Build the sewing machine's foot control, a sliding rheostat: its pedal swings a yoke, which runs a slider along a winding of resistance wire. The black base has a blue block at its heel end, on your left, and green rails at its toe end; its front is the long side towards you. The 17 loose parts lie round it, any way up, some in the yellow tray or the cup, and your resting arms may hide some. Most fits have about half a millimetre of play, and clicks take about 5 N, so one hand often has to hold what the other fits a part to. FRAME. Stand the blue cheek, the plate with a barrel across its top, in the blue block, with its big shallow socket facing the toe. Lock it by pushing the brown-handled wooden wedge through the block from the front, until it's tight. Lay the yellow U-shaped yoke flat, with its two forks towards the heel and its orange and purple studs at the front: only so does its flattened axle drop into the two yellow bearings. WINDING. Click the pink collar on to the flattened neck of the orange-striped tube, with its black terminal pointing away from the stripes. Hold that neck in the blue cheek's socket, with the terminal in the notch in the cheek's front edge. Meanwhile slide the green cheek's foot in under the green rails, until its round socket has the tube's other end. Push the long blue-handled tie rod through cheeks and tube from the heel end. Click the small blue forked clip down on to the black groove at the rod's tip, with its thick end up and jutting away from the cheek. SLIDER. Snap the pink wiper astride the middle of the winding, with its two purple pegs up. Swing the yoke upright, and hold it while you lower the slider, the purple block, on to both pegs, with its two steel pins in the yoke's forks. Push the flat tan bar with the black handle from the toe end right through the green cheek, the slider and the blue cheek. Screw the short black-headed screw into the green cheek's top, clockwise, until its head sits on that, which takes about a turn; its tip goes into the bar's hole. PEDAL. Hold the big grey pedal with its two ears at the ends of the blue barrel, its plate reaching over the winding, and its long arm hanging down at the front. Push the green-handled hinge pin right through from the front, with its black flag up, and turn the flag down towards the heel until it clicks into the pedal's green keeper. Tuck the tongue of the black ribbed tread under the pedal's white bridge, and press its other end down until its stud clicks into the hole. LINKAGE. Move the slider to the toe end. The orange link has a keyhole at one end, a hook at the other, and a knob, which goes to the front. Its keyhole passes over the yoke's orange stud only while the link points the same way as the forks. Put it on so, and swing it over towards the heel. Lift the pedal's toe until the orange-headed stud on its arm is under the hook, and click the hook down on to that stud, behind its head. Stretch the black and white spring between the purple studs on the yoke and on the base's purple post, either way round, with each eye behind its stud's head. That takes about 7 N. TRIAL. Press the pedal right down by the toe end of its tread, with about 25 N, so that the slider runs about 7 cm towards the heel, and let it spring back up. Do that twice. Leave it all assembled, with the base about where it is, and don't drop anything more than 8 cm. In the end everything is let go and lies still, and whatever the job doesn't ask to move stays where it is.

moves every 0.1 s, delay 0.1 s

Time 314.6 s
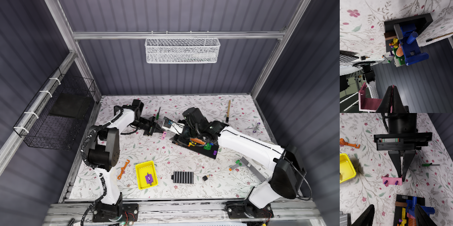C551 R504671351438570536527476593060 L494686361585552491528469591004

L513487496492501494496
L511488497494500495496
L509489498495500496496
L508490498496500496497
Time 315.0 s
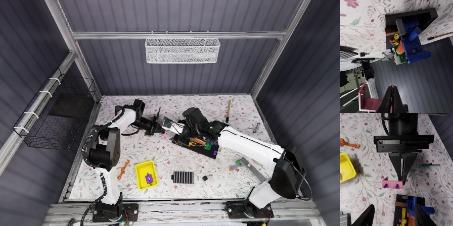C551 R504671351438570536527476593060 L496685360586550489528472592004

L508490498496501496496
L508490498497501496496
L507491499497501497496
L505494500498500498496
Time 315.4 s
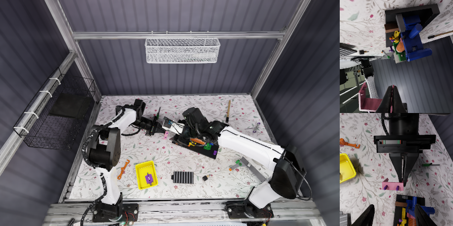C551 R504671351438570536527476593060 L497683360587548488527473592004

L502498500
hold
hold
hold
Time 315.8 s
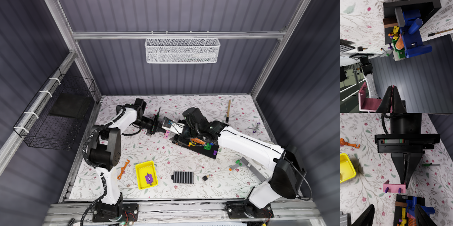C551 R504671351438570536527476593060 L498682360588546488527474593004

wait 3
R495504504506505497500
R491508508512509493500
R491508509511509494500
R493511511508507496500
